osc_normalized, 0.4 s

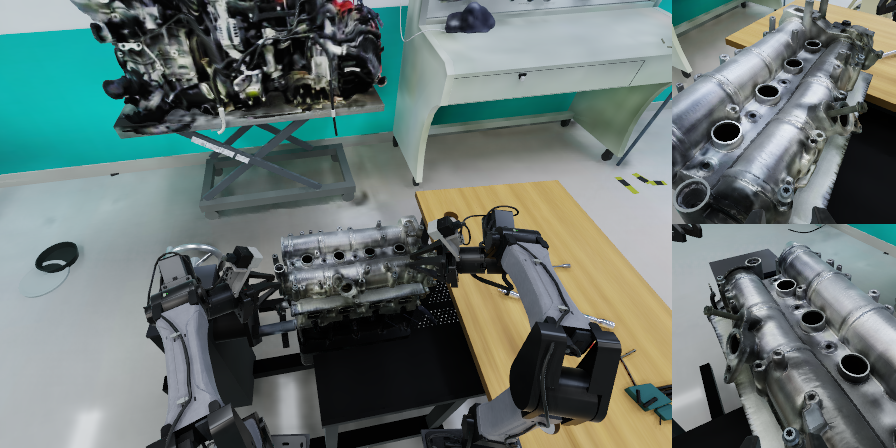R 321 -125 270, 25 92 -31, 96 -28 -7, 22. L 274 192 273, 53 -78 -33, -81 -58 5, 23. Camera -111 52 871, 68 0 -74, -2 -100 -2

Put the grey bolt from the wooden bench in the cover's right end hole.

done
